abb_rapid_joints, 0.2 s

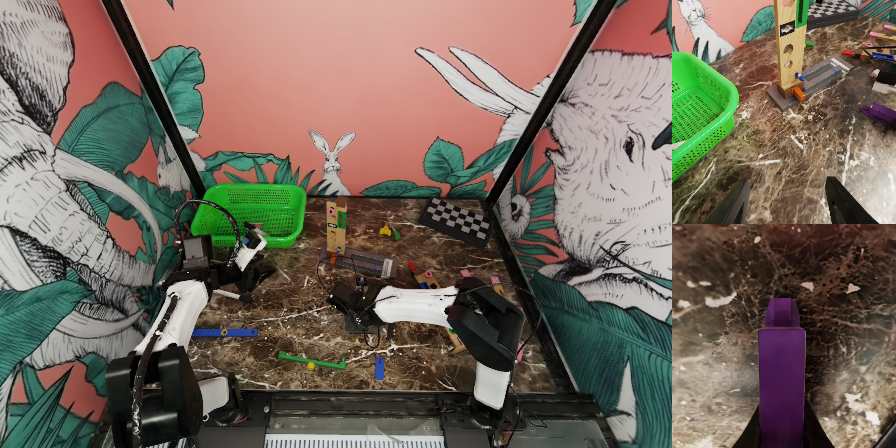R joints 59 108 64 -37 12 56, 219 -24 18, 25 0 -97, 1 -100 0, 22. L joints 13 71 45 -26 49 45, 315 243 181, 55 -65 -52, -77 -64 -1, 55. Camera -122 54 879, 64 0 -77, 1 -100 1
T_ROB_R: MoveAbsJ [58.6,108.2,64.0,-37.4,12.3,56.1], vmax, fine, tool0;
T_ROB_R: g_MoveTo 21.8;
T_ROB_L: MoveAbsJ [12.8,71.2,44.6,-25.9,48.9,45.1], vmax, fine, tool0;
T_ROB_L: g_MoveTo 55.2;

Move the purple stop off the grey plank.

T_ROB_R: MoveAbsJ [58.7,109.4,64.4,-35.7,13.5,55.0], vmax, fine, tool0;
T_ROB_R: g_MoveTo 0.0;
T_ROB_L: g_MoveTo 56.1;
